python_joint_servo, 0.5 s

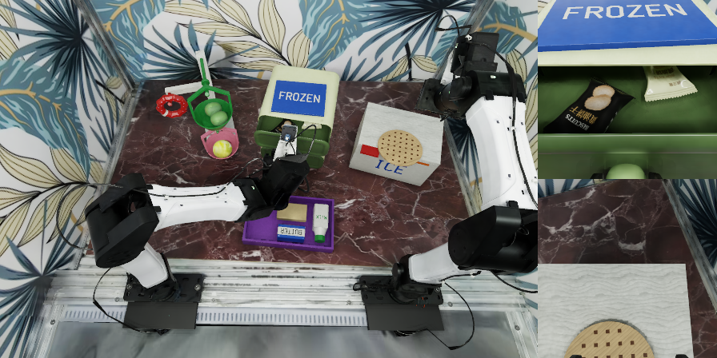R joints -6 85 91 -56 7 9, 388 -369 287, 60 -19 -77, -30 -95 -1, 50. L joints -61 94 55 12 -47 -20, 316 -22 193, 92 -19 -33, -20 -98 0, 23. Camera -127 11 844, 48 3 -88, 1 -100 -2
right.servo_j([-0.110, 1.480, 1.587, -0.979, 0.114, 0.156])
right.gripper.move(0.050)
left.servo_j([-1.070, 1.649, 0.968, 0.212, -0.823, -0.349])
left.gripper.move(0.023)

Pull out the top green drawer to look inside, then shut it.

left.servo_j([-1.122, 1.595, 0.920, 0.163, -0.867, -0.392])
left.gripper.move(0.017)
